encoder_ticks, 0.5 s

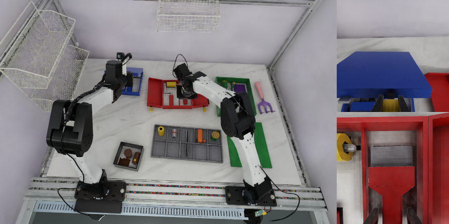R joints 32 139 115 -46 12 27, 486 -43 24, 38 1 -92, 5 -100 1, 33. L joints -6 103 65 6 -5 -2, 512 256 146, 84 -3 -54, -3 -100 0, 16. Camera -110 45 853, 51 0 -86, 3 -100 2
2413,3635,3359,1528,2179,2354,33,1976,3220,2782,2113,1996,2021,16

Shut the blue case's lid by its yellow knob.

2413,3635,3359,1528,2179,2354,34,1970,3212,2678,2099,1997,2000,0
